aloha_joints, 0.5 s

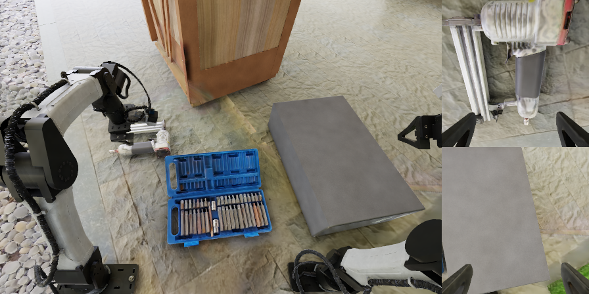R joints -42 89 110 -87 -17 -37, 269 -483 321, 48 -4 -88, -2 -100 3, 94. L joints -1 121 106 -70 2 81, 431 295 107, 9 -5 -99, -99 -14 -8, 86. Camera -6 7 684, 55 -4 -84, -1 -100 4
[-0.019, 2.112, 1.850, -1.214, 0.042, 1.408, 0.92, -0.725, 1.551, 1.915, -1.526, -0.298, -0.649, 1.00]

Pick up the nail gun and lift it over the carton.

[-0.024, 2.129, 1.872, -1.257, 0.040, 1.418, 0.91, -0.725, 1.551, 1.915, -1.526, -0.298, -0.649, 1.00]
